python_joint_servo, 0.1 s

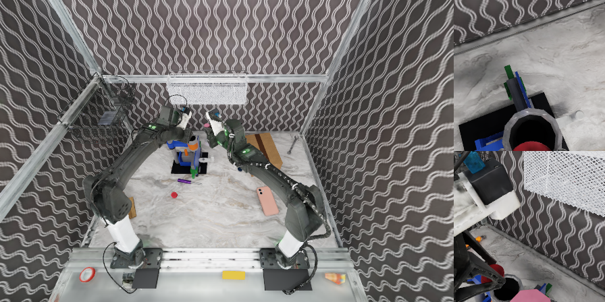R joints 35 97 84 2 -6 -1, 436 17 350, 75 64 -19, 65 -76 0, 22. L joints -21 106 106 -44 1 0, 478 117 270, 66 -26 -70, -37 -93 0, 30. Camera -105 -61 883, 62 0 -79, 0 -100 1
right.servo_j([0.607, 1.686, 1.471, 0.031, -0.101, -0.022])
right.gripper.move(0.022)
left.servo_j([-0.374, 1.847, 1.842, -0.763, 0.013, -0.001])
left.gripper.move(0.030)

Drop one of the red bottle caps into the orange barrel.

right.gripper.move(0.011)
left.servo_j([-0.377, 1.881, 1.819, -0.701, 0.004, -0.006])
left.gripper.move(0.025)
